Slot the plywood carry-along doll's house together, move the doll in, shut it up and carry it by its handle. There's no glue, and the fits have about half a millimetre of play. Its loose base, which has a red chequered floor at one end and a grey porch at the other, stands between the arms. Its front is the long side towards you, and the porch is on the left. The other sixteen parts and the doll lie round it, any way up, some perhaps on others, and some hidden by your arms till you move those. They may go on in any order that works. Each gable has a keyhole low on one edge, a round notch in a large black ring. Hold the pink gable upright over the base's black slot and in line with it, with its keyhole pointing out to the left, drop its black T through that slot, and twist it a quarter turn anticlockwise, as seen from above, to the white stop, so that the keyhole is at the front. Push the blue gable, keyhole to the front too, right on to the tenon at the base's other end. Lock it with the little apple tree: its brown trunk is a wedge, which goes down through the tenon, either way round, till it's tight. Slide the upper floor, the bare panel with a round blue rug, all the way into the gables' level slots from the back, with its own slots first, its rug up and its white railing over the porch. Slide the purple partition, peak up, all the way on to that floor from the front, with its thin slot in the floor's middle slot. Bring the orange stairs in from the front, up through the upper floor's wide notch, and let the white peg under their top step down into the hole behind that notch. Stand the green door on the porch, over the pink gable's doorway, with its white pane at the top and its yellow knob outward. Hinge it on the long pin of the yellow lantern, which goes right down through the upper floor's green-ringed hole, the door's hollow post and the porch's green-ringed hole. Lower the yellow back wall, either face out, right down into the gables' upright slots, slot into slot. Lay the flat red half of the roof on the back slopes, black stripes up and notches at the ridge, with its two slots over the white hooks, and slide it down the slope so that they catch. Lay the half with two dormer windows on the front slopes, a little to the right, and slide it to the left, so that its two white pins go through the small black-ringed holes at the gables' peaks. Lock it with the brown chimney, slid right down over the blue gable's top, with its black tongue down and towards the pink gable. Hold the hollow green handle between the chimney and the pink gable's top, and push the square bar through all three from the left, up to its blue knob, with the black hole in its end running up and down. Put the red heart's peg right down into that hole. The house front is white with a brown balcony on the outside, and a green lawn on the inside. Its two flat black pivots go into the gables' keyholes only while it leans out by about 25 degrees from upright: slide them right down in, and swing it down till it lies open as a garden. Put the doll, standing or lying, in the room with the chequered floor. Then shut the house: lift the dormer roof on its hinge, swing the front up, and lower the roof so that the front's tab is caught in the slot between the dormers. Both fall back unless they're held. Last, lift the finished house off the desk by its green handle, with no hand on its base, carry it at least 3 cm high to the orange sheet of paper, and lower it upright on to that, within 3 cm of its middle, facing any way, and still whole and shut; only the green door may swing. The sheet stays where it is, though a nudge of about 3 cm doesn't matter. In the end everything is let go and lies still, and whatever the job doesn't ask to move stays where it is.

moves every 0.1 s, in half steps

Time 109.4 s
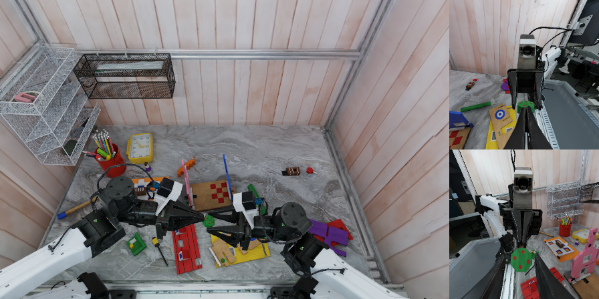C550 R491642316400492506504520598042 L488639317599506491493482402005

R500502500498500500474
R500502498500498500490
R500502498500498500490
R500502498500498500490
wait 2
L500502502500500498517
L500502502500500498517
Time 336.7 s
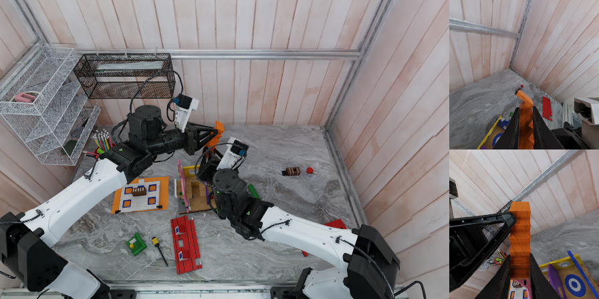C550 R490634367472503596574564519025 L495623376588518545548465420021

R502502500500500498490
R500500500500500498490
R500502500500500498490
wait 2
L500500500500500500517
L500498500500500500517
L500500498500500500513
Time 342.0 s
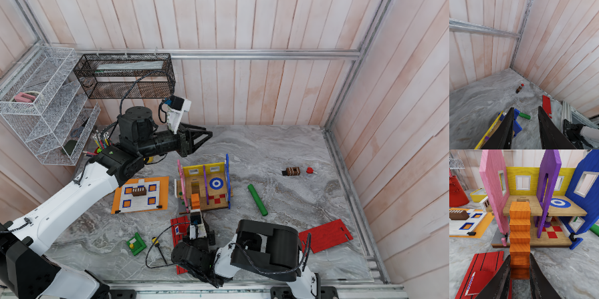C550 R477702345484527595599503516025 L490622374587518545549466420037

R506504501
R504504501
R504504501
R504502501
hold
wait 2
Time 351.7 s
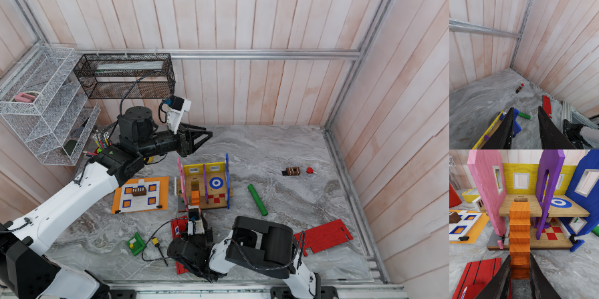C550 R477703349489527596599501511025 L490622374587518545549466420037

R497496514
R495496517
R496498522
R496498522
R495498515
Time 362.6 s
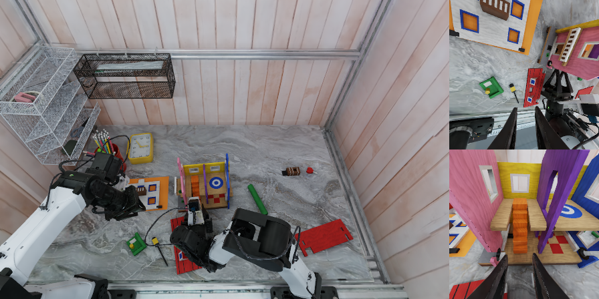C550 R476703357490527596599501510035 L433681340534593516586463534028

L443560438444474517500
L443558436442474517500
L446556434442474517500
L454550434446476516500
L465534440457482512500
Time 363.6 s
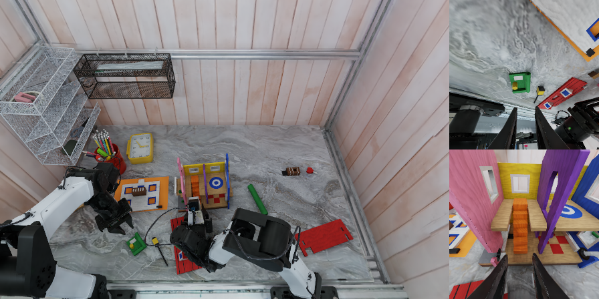C550 R476703357490527596599501510035 L421697331524596485578490562028

L490514459476494506500
L492514460479496504500
L494516460479498504500
L494514460481498504500
L493508464483498505500
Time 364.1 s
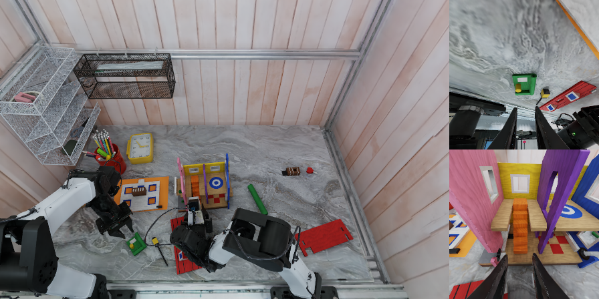C550 R476703357490527596599501510035 L421700329524595481577493563028

L494502466485498503500
L494498468485498503500
L494498468485498503500
L494498468483498503500
L494498466483498503500
L494498468485498503500
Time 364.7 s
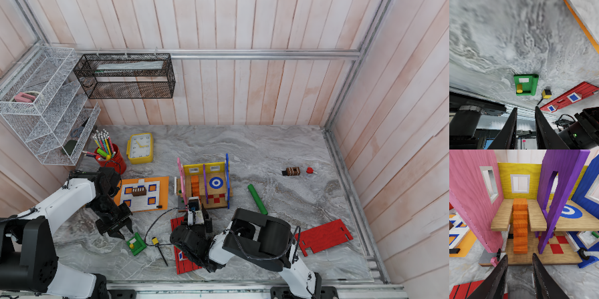C550 R476703357490527596599501510035 L420701328524595480577494564028

L495496473487498504500
L498496481491498502500
L498496489
L501498496
hold
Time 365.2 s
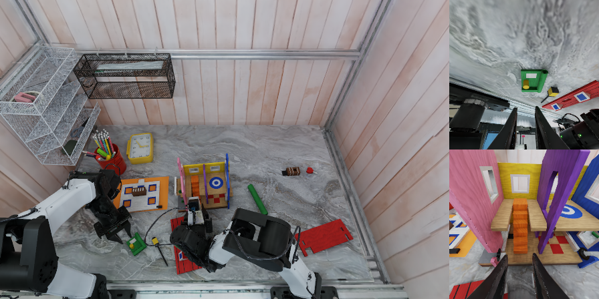C550 R476703357490527596599501510035 L420700324523594475576499565028

hold
hold
L504518509506502499500
L507536514508502500500
L507534516510502500500
L507538518508500500500
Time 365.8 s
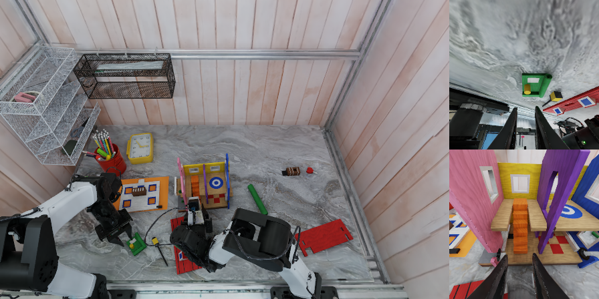C550 R476703357490527596599501510035 L420704324523594475576499565028

L509538516508502500500
L510540510
L508532510
L508526512
L506524509504502499500
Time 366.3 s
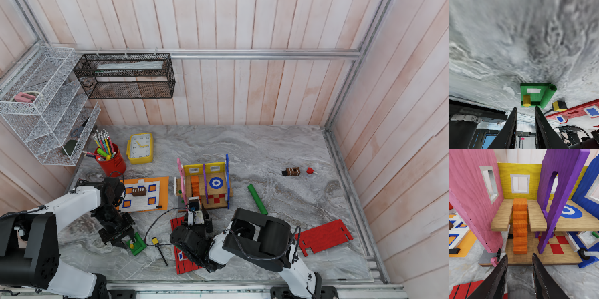C550 R476703357490527596599501510035 L421710323522595476576498565028

L507524505
L507518505
L507516505502502498500
L507516504500502498500
L506516501
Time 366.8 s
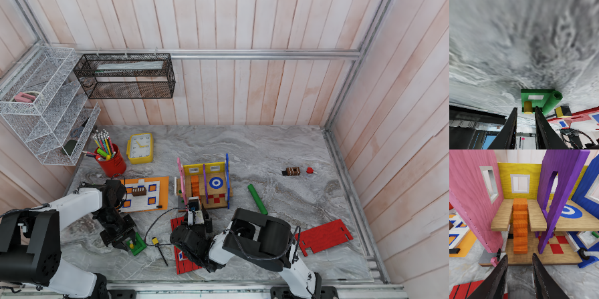C550 R476703357490527596599501510035 L421712322522594475576499565028

L506512501
L505508505
L507506507
L507506507
L505506507
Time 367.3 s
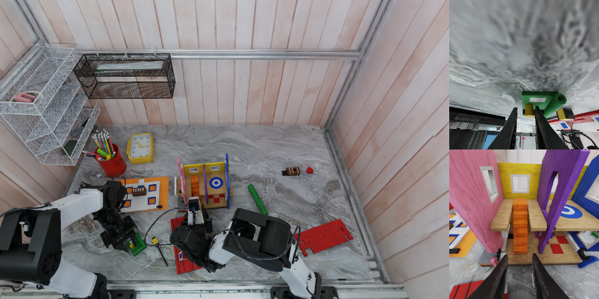C550 R476703357490527596599501510035 L421713322522594475576500565028

L505504507
L505504505
L504502503
L504500503
hold
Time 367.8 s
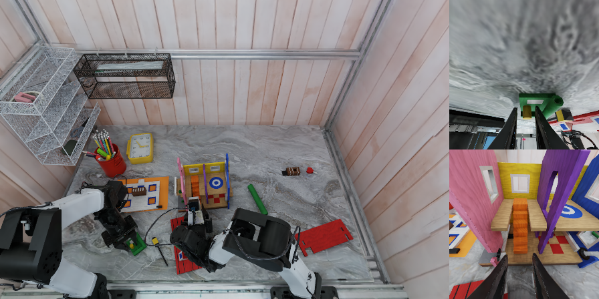C550 R476703357490527596599501510035 L421714323522594476577499564028

hold
hold
L502500500498500500472
L502500500498500500472
L502500500500500500490
L502500500500500500490
L502500500500500500490
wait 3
L500476490494500499490
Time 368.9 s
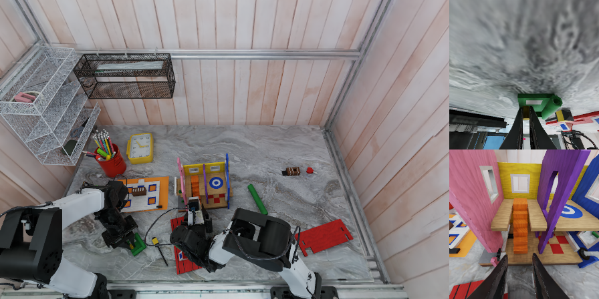C550 R476703357490527596599501511035 L421714323522594475577499564011

L498452479490500500490
L501418494500508498490
L504394513517514497490
L512404533534522492490
L515430538540526492490
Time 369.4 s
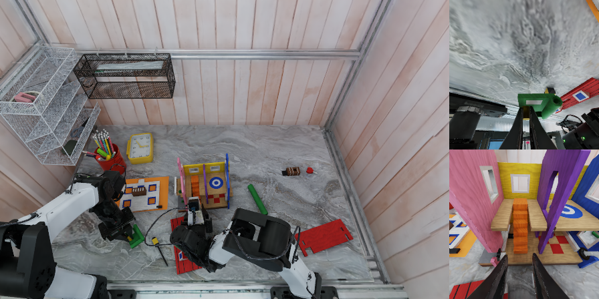C550 R476703357489527596599501511035 L423702325522596480579494560011

L515460536536526491490
L518474542537526489490
L517476550539524487490
L516476552541522488490
L521478559545526487490
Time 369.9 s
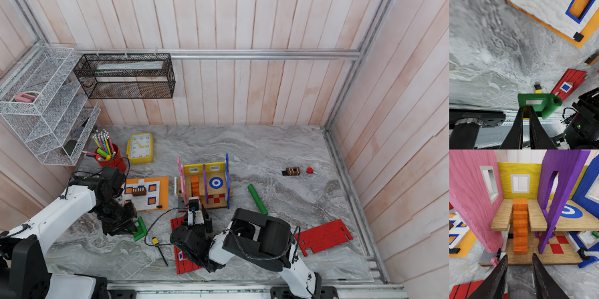C550 R476703357489527596599501511035 L426698332526596495587479545011

L526480564552530486490
L528482567556534485490
L530484567556534485490
L529482569558536485490
L531480571560536483490
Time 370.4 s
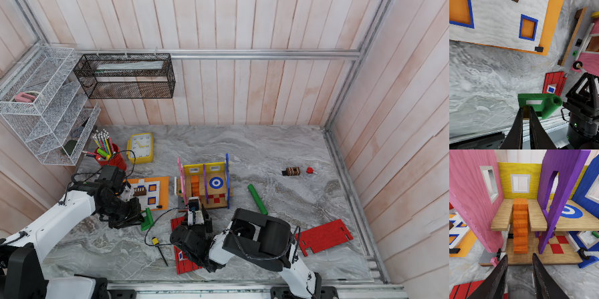C550 R476703357489527596599501511035 L431698340535593512590463522011

L529476569562536486490
L529472569564536486490
L529468571566536487490
L529464569567536489490
L527462569567536489490
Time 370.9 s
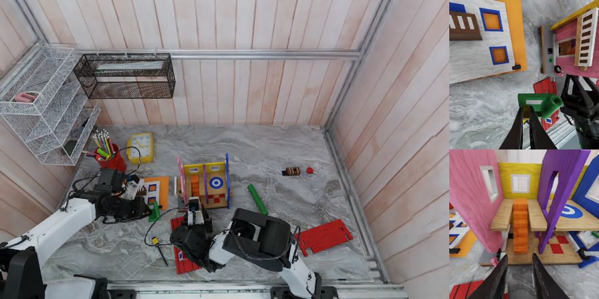C550 R476703357489527596599501511035 L436698348546584528589454494011

L526456566569534491490
L524452566571534492490
L524450562573534492490
L522446562575534494490
L521444559575534494490
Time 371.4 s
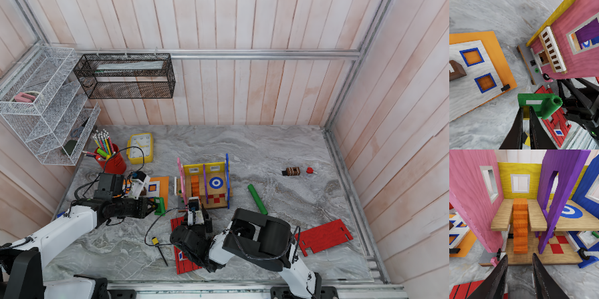C550 R476703357489527596599501511035 L440698354555574539583456467011

L519440557576532495490
L518440554576532495490
L517440550578532497490
L515440548580532499490
L514444544580530499490
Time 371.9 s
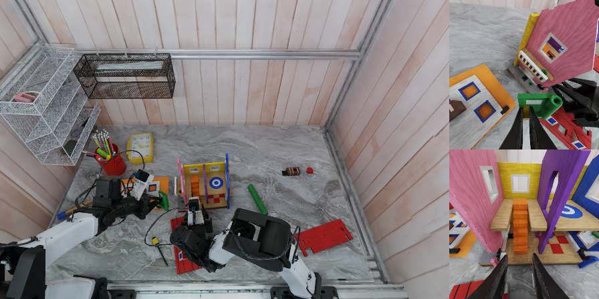C550 R476703357489527596599501511035 L444694360566556550573471438011

L511446539580530499490
L508452534580528499490
L504452533582528500490
L502474529573522500490
L503486527563518500490
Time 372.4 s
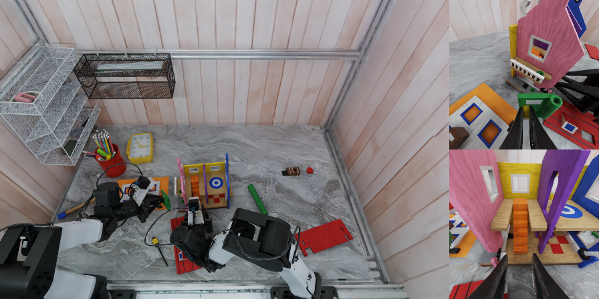C550 R476703357489527596599501511035 L446697362574541554563489423011

L502490523553514498490
L499480524549512498490
L503470525541508498490
L506468524533506500490
L506470520526504501490
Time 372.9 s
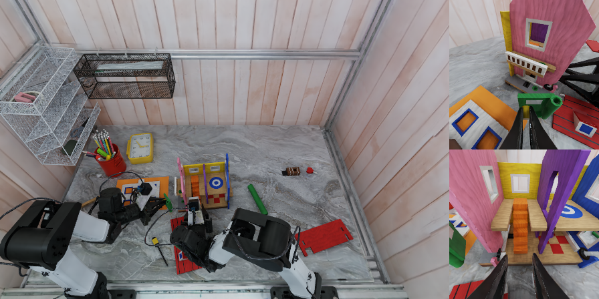C550 R476703357489527596599501511035 L447702363576536554559496419011

L507476518520502500490
L509482516516502501490
L507484518514500501490
L506484520514500501490
L501480525516498501490
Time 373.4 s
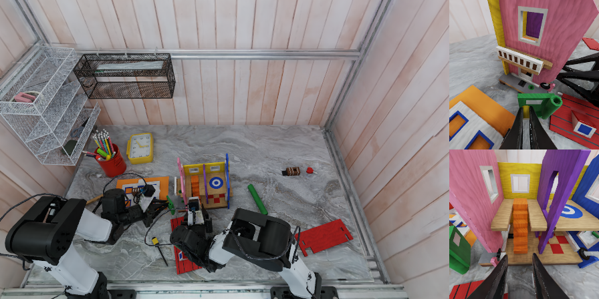C550 R476703357489527596599501511035 L449705361578537551557494418011

L497474526518496500490
L496468530520496500490
L494466529520496500490
L495468527518496500490
L495468527518496500490
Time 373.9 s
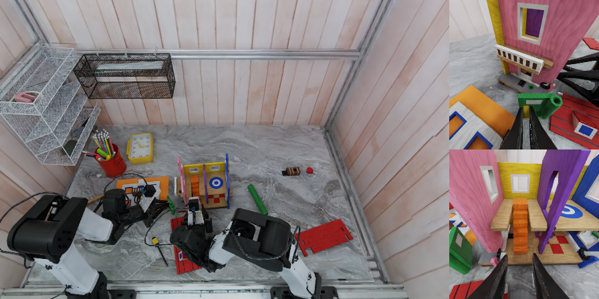C550 R476703357489527596599501511035 L449705362578536551557495418011

L495470526518496500490
L497476518514498501490
L498484510510498500490
L499490506
L500494502
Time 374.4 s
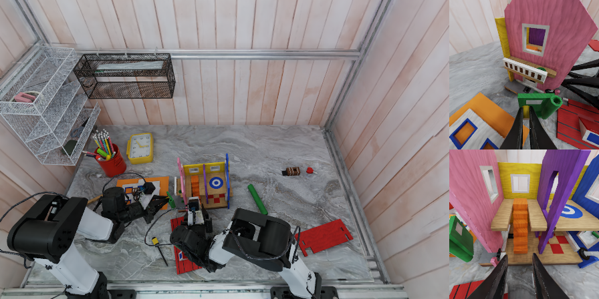C550 R476703357489527596599501511035 L449702365577533554558501418011

hold
hold
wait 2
L506496499504500503490
L514492503507500505490
L518494503505500503490
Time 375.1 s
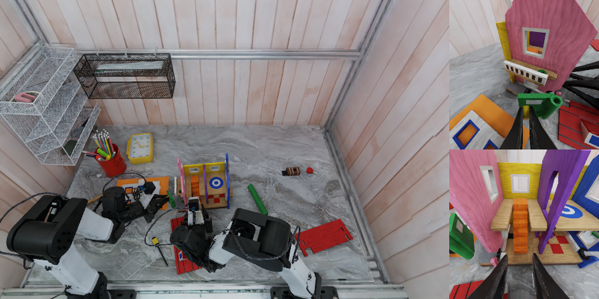C550 R476703357489527596599501511035 L450701365577532556558503419011

L522498502
L518502503
L515506505
L511514504
L507520504
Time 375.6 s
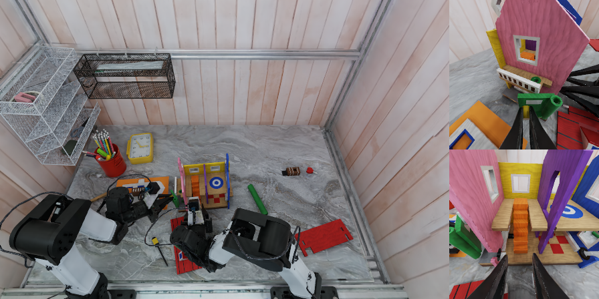C550 R476703357489527596599501511035 L453700366577531556557506418011

L505522503
L506522501496502501490
L504520499
L505520497494502501490
L511516498494504501490
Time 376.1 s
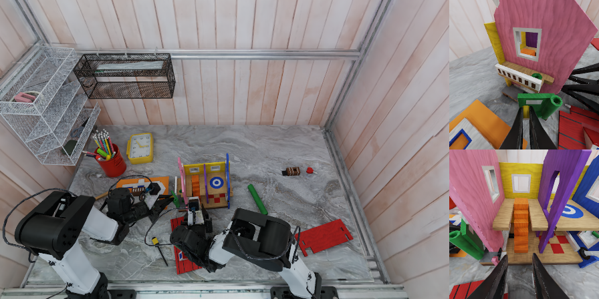C550 R476703357489527596599501511035 L453702366577532556558505418011

L514514501494508499490
L518512503494508499490
L521512506494510499490
L518512502494510499490
L515514497494508499490
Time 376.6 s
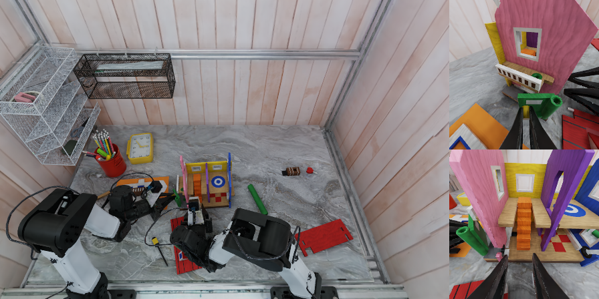C550 R476703357489527596599501511035 L454701368577531555557505418011

L512514492494508499490
L512514492494508499490
L512514492494508499490
L512512492496508499490
L510510492496506499490
L504508493
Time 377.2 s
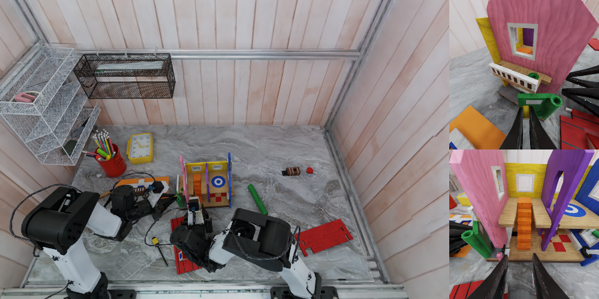C550 R476703357489527596599501511035 L456703367579532552554504416011

L501504496
L498504498
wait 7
L500504502498502502490
L503506505496504501490
L504506509496506501490
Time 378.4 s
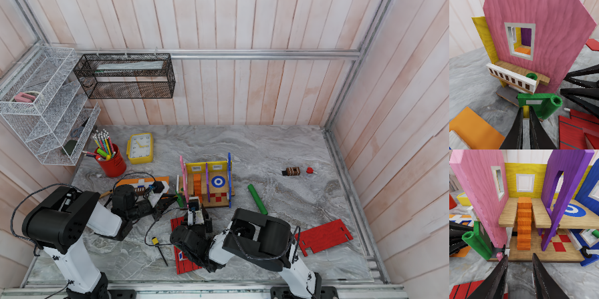C550 R476703357489527596599501511035 L457703367580532551553503415011

L504506511498506502490
L502506513497506504490
L502506513497506504490
L499506514497504504490
L499506514498504502490
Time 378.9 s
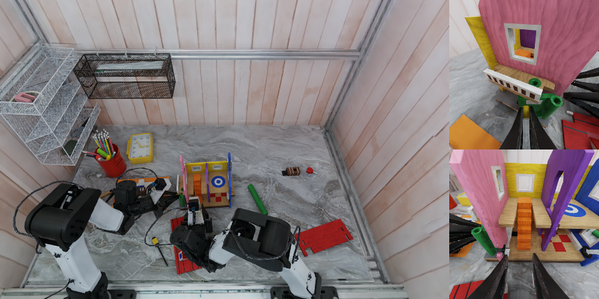C550 R476703357489527596599501511035 L458703369582532547549502413011

L499506514498504502490
L499506516498504502490
L499506516497506504490
L499506514497506504490
L499506514497508504490
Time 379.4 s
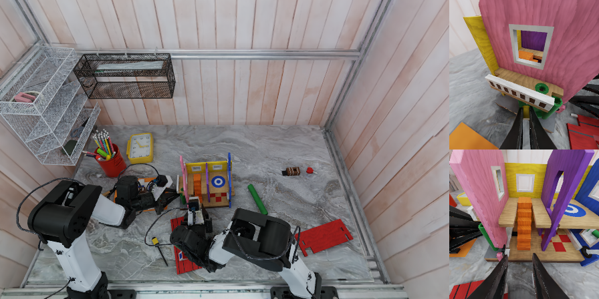C550 R476703357489527596599501511035 L459703372584532543545501411011

L502506513498508502490
L502506513498508502490
L502506511498508502490
L500504512498508502490
L499504516500506502490
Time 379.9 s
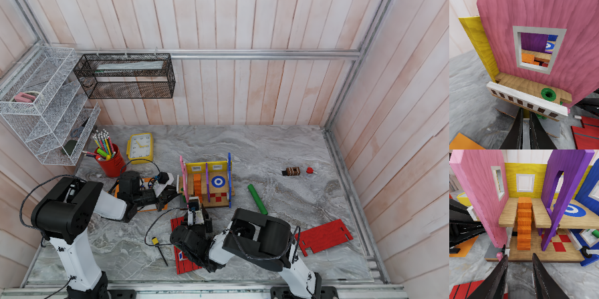C550 R476703357489527596599501511035 L460703374587532538540501408011

L499502516
L498502510
L496502507
L496502507
L496502507
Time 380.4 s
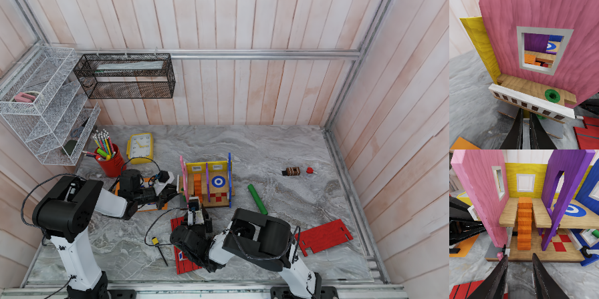C550 R476703357489527596599501511035 L461703375587532537539501408011

L496502507
L497502505
L497502505
L497502504
L497502504
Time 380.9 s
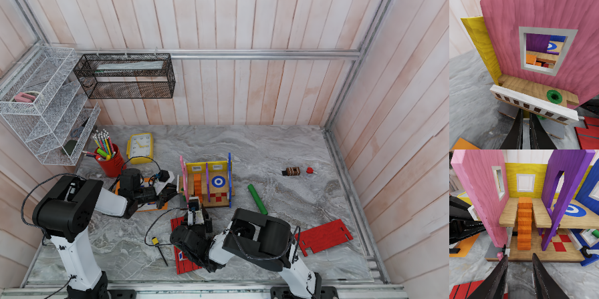C550 R476703357489527596599501511035 L461703375587532537538501408011

L498502502
L498502502
L498502502
L498502502
L498502502
L498502502
L498502502
hold
L496502501
L496502501
L493502503
L493502503
L496502501
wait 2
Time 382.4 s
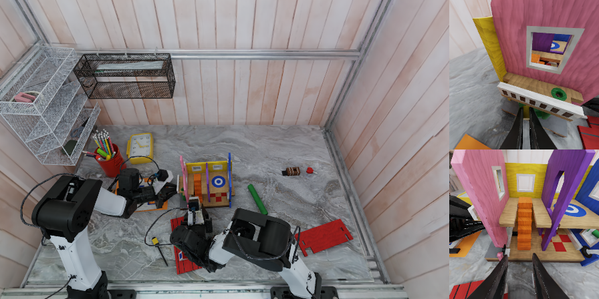C550 R476703357489527596599501511035 L459703376587532538540502408011

hold
L503502496
L501502496
L500502498
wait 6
L503502495
L505502493
L505502493
L505502493
L505502493
L505502493
L503502495
L501502494
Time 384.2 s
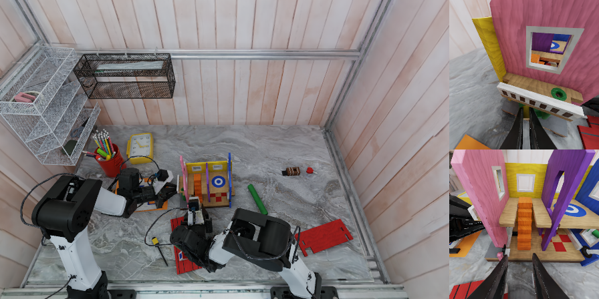C550 R476703357489527596599501511035 L459703376587532538539502408011

L501502496
L501502496
L503502496
L503502496
L503502496
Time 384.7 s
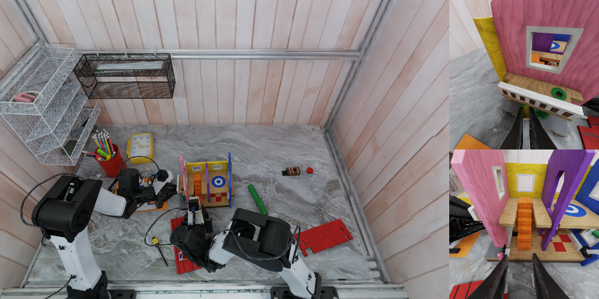C550 R476703357489527596599501511035 L459703376587532538540502408011

L501502496
L501502496
L501502496
L501502496
L503502495
L506502491
L506502491
L505502493
L503502495
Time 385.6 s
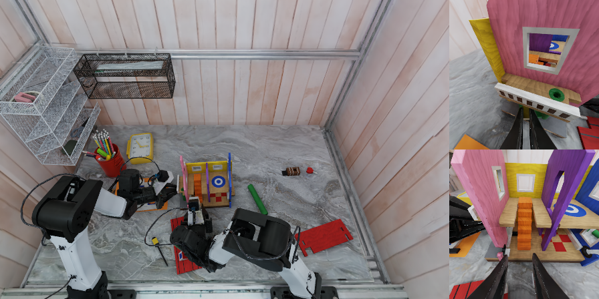C550 R476703357489527596599501511035 L460703376586532539540503408011

L503502495
L503502495
L503502495
L503502495
L501502496
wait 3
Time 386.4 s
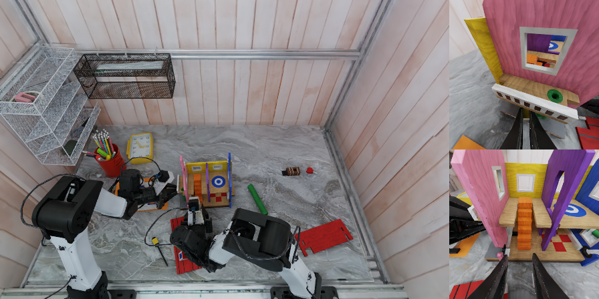C550 R476703357489527596599501511035 L460703375586532538540502408011

L498502498498502500517
L498502500498502500517
L500500500500502500514
L501482515511502498500
L502476519515500497500
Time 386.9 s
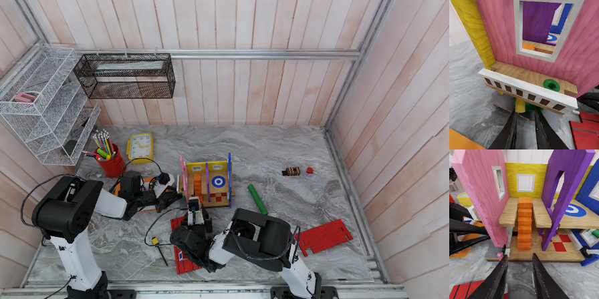C550 R476703357489527596599501511035 L460706373586536536540496408027

L502476519515500497500
L502476519513500496500
L501480515511500498500
L502486513509500498500
L501490506
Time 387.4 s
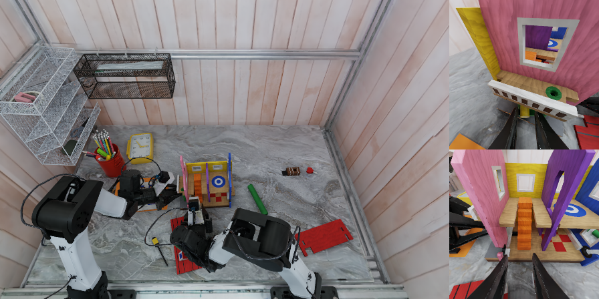C550 R476703357489527596599501511035 L460704375586534537540501408027

L502496502
hold
hold
hold
hold
L491500494496502499500
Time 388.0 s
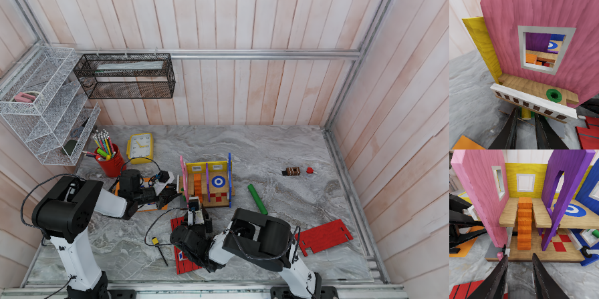C550 R476703357489527596599501511035 L460703375587532538539502408027

L482500488
L477496483
L469492484
L475492481496502501500
L482492478
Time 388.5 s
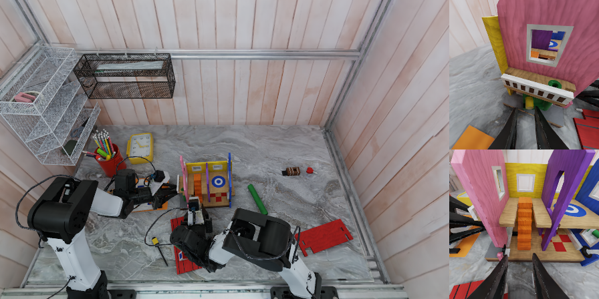C550 R476703357489527596599501511035 L456702375587533538539501408027

L481492472489498504500
L476492467483494505500
L468490457470484506500
L463492448462476509500
L464504436453468513505
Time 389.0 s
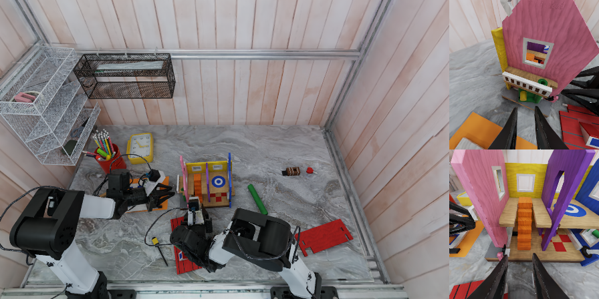C550 R476703357489527596599501511035 L453699371585536538543495410027

L465514428446462514505
L464528424442458515500
L465538422440456517500
L467544422440456517500
L465546422440456517500
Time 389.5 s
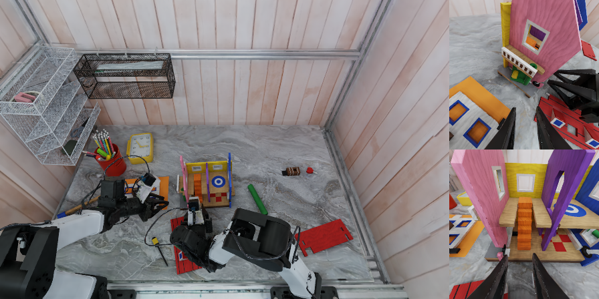C550 R476703357489527596599501511035 L448698359572553544563475426031

L464548424442456517500
L464550426442456517500
L463548428442458517500
L463546429442456517500
L463540431442456517500
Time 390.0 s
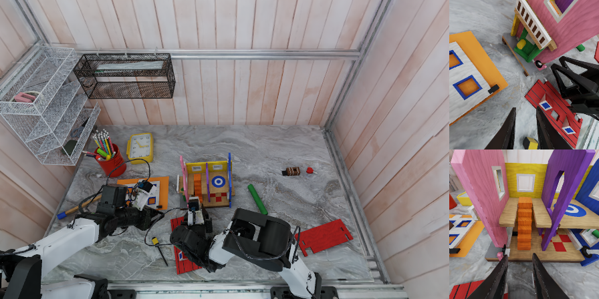C550 R476703357489527596599501511035 L444702348559570539578461452031

L464532434446456518500
L465522440447456518500
L465510448451456519500
L467502453453456521500
L467500451453458521500
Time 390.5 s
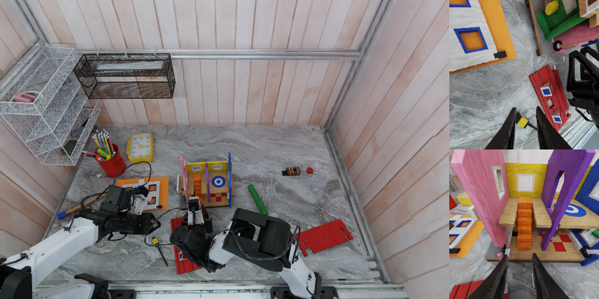C550 R476703357489527596599501511035 L441704339546584528589458482031

L467498449453458523500
L465496448453456523500
L465494448450456525500
L465494450450458527500
L469492453450458527500
